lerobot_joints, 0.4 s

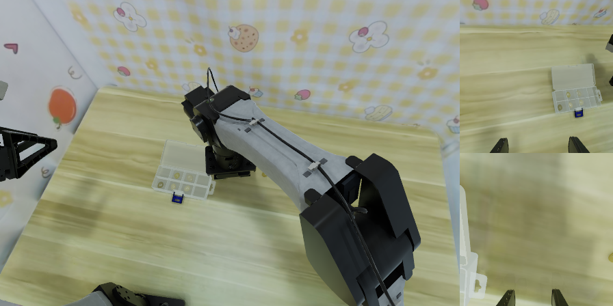R joints 43 128 106 -71 0 33, 307 59 48, -4 -3 -100, 19 -98 2, 30. L joints 52 85 85 -81 43 57, 260 371 252, 61 -33 -72, -25 -94 22, 49. Camera 101 11 615, 41 10 -91, 11 -99 -6
{"right_j1.pos": 43.4, "right_j2.pos": 128.5, "right_j3.pos": 106.3, "right_j4.pos": -70.6, "right_j5.pos": -0.1, "right_j6.pos": 32.6, "right_grip.pos": 32, "left_j1.pos": 51.6, "left_j2.pos": 84.7, "left_j3.pos": 85.3, "left_j4.pos": -81.0, "left_j5.pos": 43.4, "left_j6.pos": 57.3, "left_grip.pos": 53}

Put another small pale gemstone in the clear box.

{"right_j1.pos": 36.6, "right_j2.pos": 121.2, "right_j3.pos": 96.6, "right_j4.pos": -66.4, "right_j5.pos": 0.1, "right_j6.pos": 22.6, "right_grip.pos": 32, "left_j1.pos": 51.6, "left_j2.pos": 84.7, "left_j3.pos": 85.3, "left_j4.pos": -81.0, "left_j5.pos": 43.4, "left_j6.pos": 57.3, "left_grip.pos": 52}
